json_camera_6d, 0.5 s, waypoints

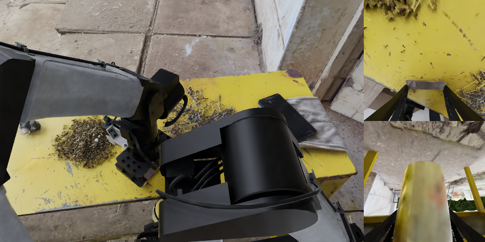R -25 227 654, -23 -9 97, -94 27 -20, 83. L -66 109 604, 2 62 78, 63 -62 47, 66. Camera 556, 0 -62 -79
{"right": {"position": [-0.025, 0.227, 0.654], "rotation": [0.244, 0.958, 0.149, -0.942, 0.271, -0.199], "gripper": 0.083}, "left": {"position": [-0.066, 0.109, 0.604], "rotation": [-0.777, -0.483, 0.404, 0.629, -0.619, 0.470], "gripper": 0.066}}

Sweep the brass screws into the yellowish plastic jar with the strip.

{"right": {"position": [-0.025, 0.227, 0.654], "rotation": [0.244, 0.958, 0.148, -0.942, 0.271, -0.199], "gripper": 0.069}, "left": {"position": [-0.045, 0.126, 0.592], "rotation": [-0.781, -0.465, 0.416, 0.623, -0.613, 0.485], "gripper": 0.054}}
